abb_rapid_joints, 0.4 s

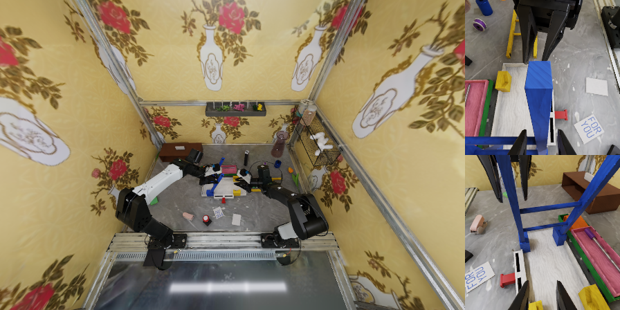R joints 17 83 36 12 -53 -29, 284 -76 152, 23 91 -34, 97 -25 0, 27. L joints -27 91 73 -47 41 53, 272 43 199, 0 -73 -68, -100 0 0, 29. Camera -134 -53 893, 65 0 -76, 0 -100 -1
T_ROB_R: MoveAbsJ [17.4,83.0,35.5,11.6,-53.5,-29.2], vmax, fine, tool0;
T_ROB_R: g_MoveTo 26.6;
T_ROB_L: MoveAbsJ [-27.2,90.9,73.3,-46.8,40.9,52.7], vmax, fine, tool0;
T_ROB_L: g_MoveTo 29.0;

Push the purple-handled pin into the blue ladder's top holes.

T_ROB_R: MoveAbsJ [13.0,84.6,47.6,-25.1,-46.2,-54.0], vmax, fine, tool0;
T_ROB_R: g_MoveTo 26.0;
T_ROB_L: MoveAbsJ [-25.1,89.9,76.1,-53.4,41.9,55.6], vmax, fine, tool0;
T_ROB_L: g_MoveTo 30.0;
